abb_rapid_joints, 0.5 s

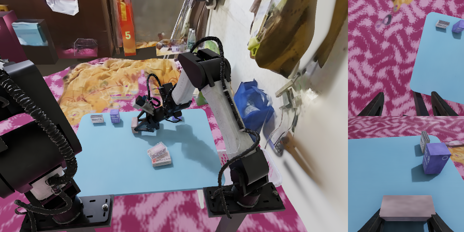R joints 22 143 75 14 -55 -47, 390 75 28, 0 88 -47, 100 -2 -3, 55. L joints 42 60 56 -62 12 25, 197 360 270, 43 11 -90, 25 -97 0, 64. Camera -255 11 649, 74 -10 -67, -10 -99 4
T_ROB_R: MoveAbsJ [22.0,143.3,74.9,13.6,-55.1,-47.5], vmax, fine, tool0;
T_ROB_R: g_MoveTo 55.1;
T_ROB_L: MoveAbsJ [41.9,60.3,56.4,-62.3,11.7,24.6], vmax, fine, tool0;
T_ROB_L: g_MoveTo 63.6;

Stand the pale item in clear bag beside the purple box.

T_ROB_R: MoveAbsJ [22.0,144.3,75.2,15.9,-57.5,-47.8], vmax, fine, tool0;
T_ROB_R: g_MoveTo 49.6;
T_ROB_L: g_MoveTo 64.1;
